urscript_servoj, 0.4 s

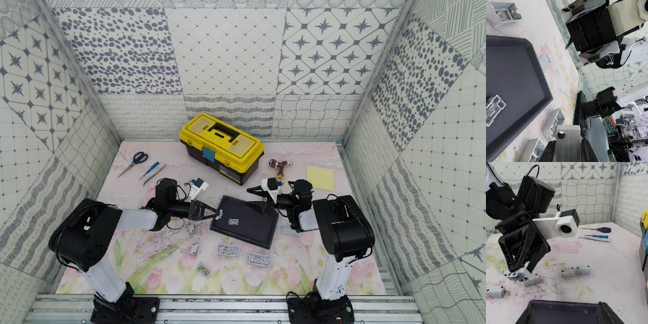R joints 9 106 34 67 -71 -4, 325 -85 157, 16 99 -1, 99 -16 -2, 48. L joints -21 100 38 32 69 -37, 276 34 127, -4 -99 -16, -40 -13 91, 20. Camera -109 -63 886, 63 0 -77, 0 -100 0
servoj([0.1591, 1.8428, 0.6014, 1.1674, -1.2333, -0.0616]) # right
rq_move(116) # right
servoj([-0.3588, 1.7498, 0.6694, 0.5608, 1.1991, -0.6531]) # left
rq_move(198) # left

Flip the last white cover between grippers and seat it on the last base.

servoj([0.1591, 1.8428, 0.6010, 1.1673, -1.2389, -0.0649]) # right
servoj([-0.3550, 1.7919, 0.9675, -0.5413, 1.2007, 0.4009]) # left
rq_move(233) # left
